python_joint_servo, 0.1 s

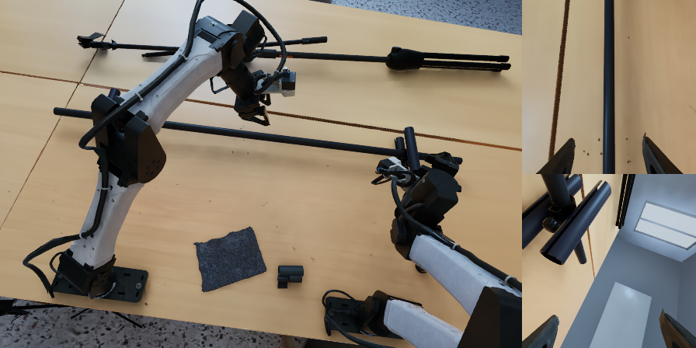R joints -7 75 20 37 30 -98, 341 -437 152, 77 -59 -26, 38 9 92, 91. L joints -27 141 142 -74 31 57, 439 -6 153, 0 -57 -82, -100 -3 1, 59. Camera 2 -2 716, 42 -2 -91, 12 -99 8
right.servo_j([-0.126, 1.316, 0.356, 0.647, 0.515, -1.717])
right.gripper.move(0.091)
left.servo_j([-0.469, 2.453, 2.482, -1.299, 0.542, 0.990])
left.gripper.move(0.059)

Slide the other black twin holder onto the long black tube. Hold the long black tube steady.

right.gripper.move(0.092)
left.servo_j([-0.467, 2.464, 2.480, -1.305, 0.539, 0.993])
left.gripper.move(0.060)
